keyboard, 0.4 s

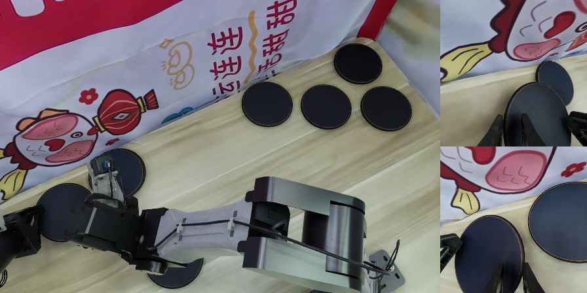R -233 757 208, -59 65 48, 81 45 38, 22. L -337 749 197, 17 62 77, 91 -39 11, 22. Camera 817, 0 92 40, 100 0 0

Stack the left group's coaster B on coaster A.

R> d3 f4 w4 l1 x1 L> f3 x1
